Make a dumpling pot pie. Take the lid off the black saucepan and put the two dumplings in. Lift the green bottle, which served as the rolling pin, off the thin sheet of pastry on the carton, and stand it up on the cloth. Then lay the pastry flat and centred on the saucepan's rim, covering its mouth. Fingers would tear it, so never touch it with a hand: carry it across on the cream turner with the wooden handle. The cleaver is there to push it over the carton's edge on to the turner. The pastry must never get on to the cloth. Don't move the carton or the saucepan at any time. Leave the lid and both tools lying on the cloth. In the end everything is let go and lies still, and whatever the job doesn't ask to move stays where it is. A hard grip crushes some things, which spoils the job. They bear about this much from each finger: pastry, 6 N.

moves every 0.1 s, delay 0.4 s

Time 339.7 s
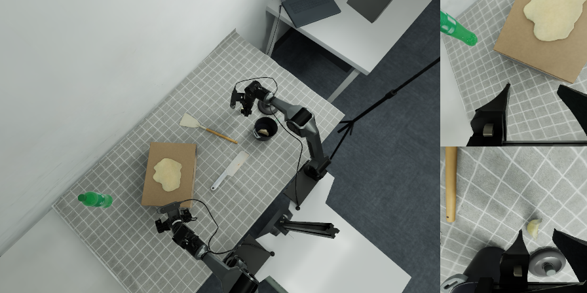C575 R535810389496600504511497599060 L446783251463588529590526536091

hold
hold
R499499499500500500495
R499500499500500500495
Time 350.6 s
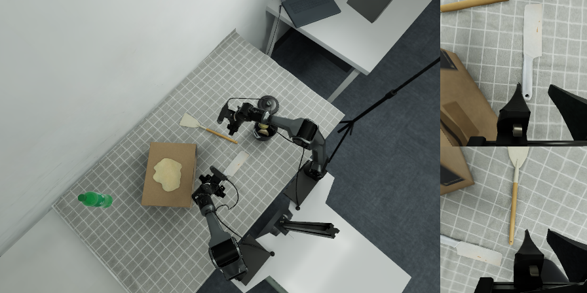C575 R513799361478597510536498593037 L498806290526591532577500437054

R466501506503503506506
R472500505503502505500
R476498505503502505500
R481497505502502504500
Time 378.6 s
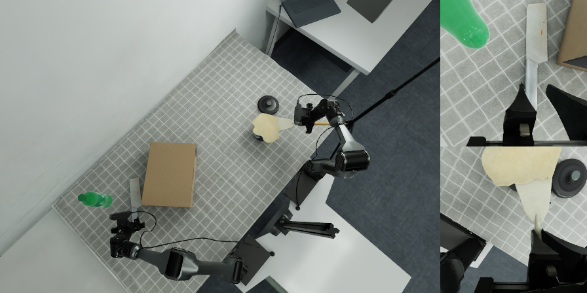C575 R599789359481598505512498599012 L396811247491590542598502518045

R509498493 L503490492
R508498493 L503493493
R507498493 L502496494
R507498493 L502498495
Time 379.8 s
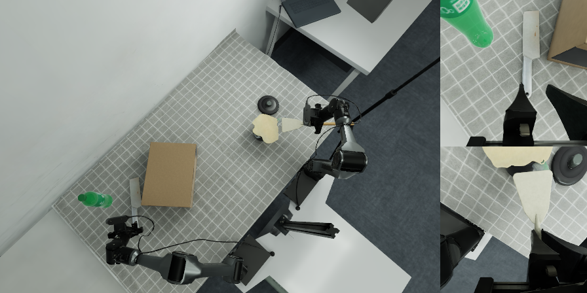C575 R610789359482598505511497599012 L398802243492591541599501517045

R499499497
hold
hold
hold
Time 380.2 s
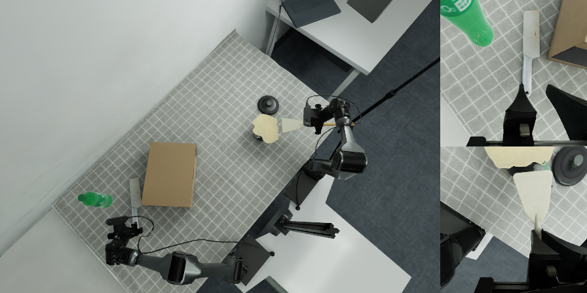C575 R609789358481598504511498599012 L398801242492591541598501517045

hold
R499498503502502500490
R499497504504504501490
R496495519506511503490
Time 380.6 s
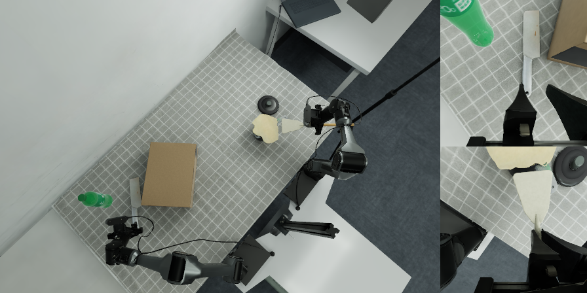C575 R609788357480598503511499599012 L398801242492591541598501517045

R494494534507518505490
R493494545506520506490
R492495552505520505490
R491496553504518505490
R491499553503518504490
R491501552503517504490
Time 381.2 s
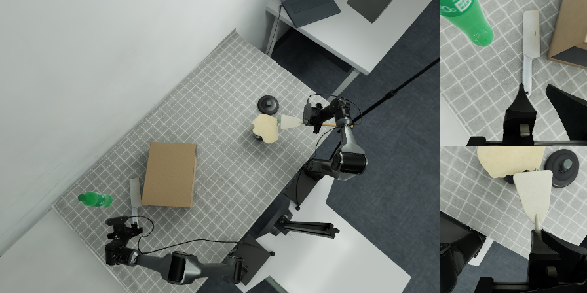C575 R607787361477597508521497598012 L398801242492591541598501517045

R491503552503517504490
R493502539503512503490
R493508537503512503490
R493514539503513504490
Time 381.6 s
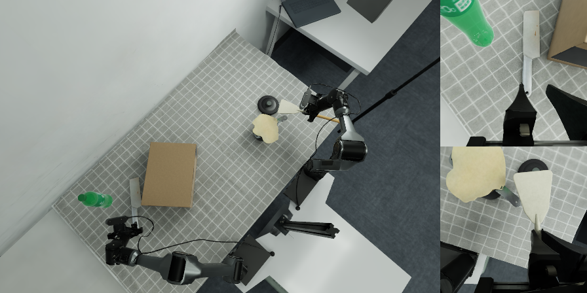C575 R605787374475596514539497592012 L398801242492591541598501517045

R492518545504516504490
R494512536504512503490
R494516533504511503490
R494523533504511503490
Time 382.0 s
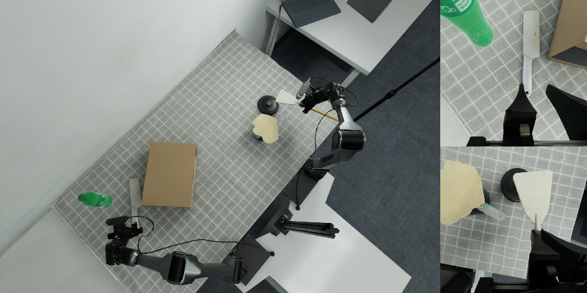C575 R603789386474595518552498586012 L398801242492591541598501517045

R494530536505513503490
R495522530505511502490
R496521526504509501490
R496522522503508501490
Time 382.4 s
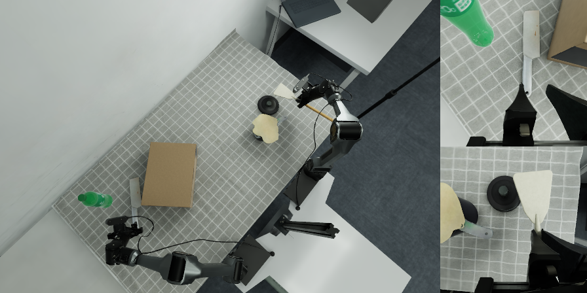C575 R602795395473594521563500578012 L398801242492591541598501517045

R497523520503507501490
R497520519504507501490
R497516517504506501490
R498512513503504501490
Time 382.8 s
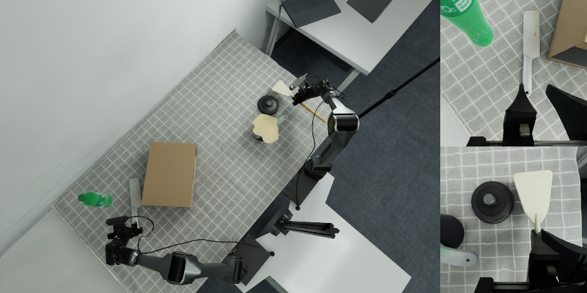C575 R600804403473593526571501570012 L398801242492591541598501517045

R498511509502502500490
R499511507
R500511506
R499511506
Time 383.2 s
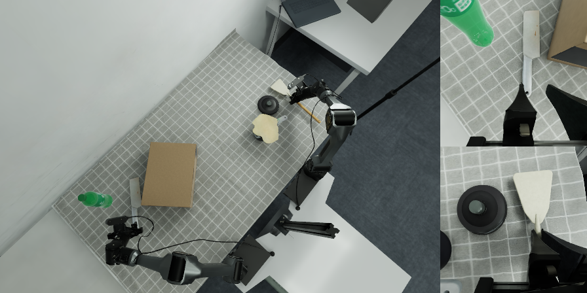C575 R599812408473592529577502564012 L398801242492591541598501517045

R499511505
R499510505
R499507505
R500504504
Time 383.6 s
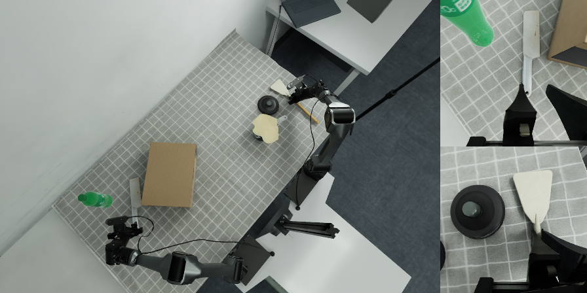C575 R599815409473592530577502563012 L398801242492591541598501517045

R500503504
R500503504
R500503504
R500503504
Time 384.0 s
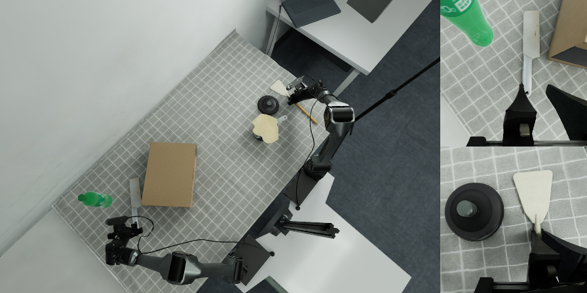C575 R599817409473591530577502563012 L398801242492591541598501517045

R500503503
R500503502
R500503501
R500502501
R500502500
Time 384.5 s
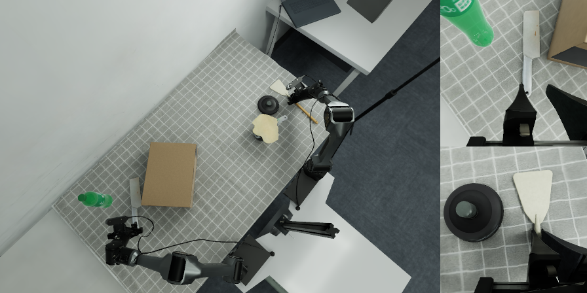C575 R599817409473591531577501563012 L398801242492591541598501517045

R500502500
R500502500
R500502500
R500502500
R500502500
R500502500
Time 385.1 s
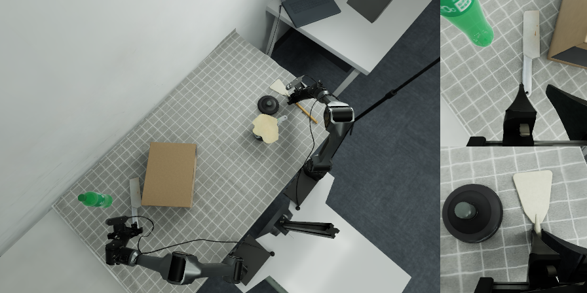C575 R599817410474591532577500563012 L398801242492591541598501517045

R500502500
R500502500500501500525
R500502500500501500525
R500501499500501500517
R501501498
R501501498
R501501498
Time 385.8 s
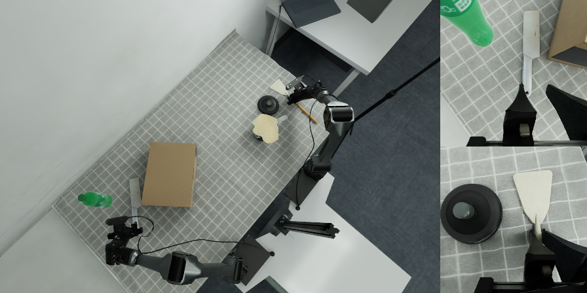C575 R598817410474591532577500563026 L398801242492591541598501517045

R501501498
R501493498
R501486498
R501469497
R500451499
R500449502
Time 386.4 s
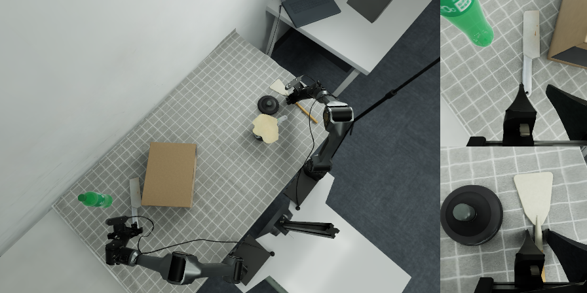C575 R598817411474591533577499563035 L398801242492591541598501517045

R500455504
R501471503
R501481503
R501486504
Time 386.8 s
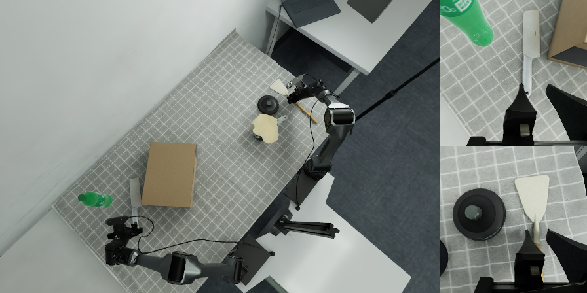C575 R598811409474592531578501562035 L398801242492591541598501517045

R501486504
R501486504
R500488504
R500493502
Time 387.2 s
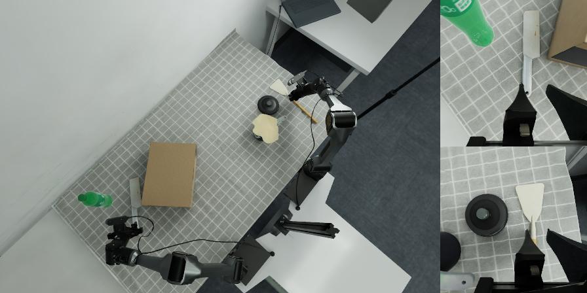C575 R598805409474592530578501563035 L398801242492591541598501517045

R500497501
hold
hold
hold
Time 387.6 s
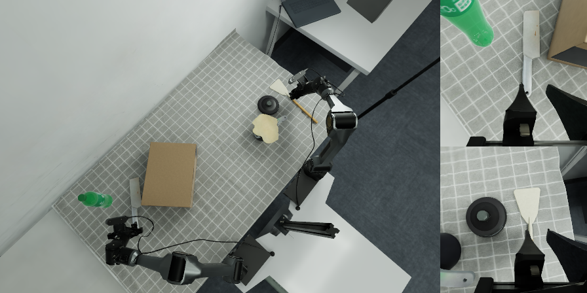C575 R598802410474591532578500563035 L398801242492591541598501517045

hold
hold
hold
hold
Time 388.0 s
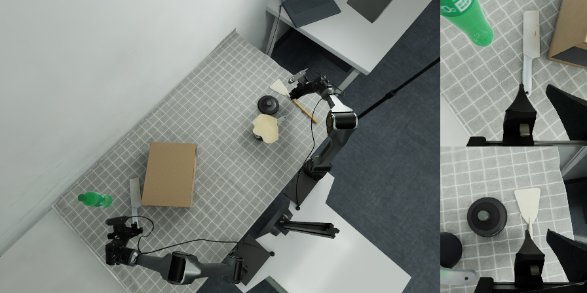C575 R598802410474591532578500563035 L398801242492591541598501517045

hold
hold
hold
hold
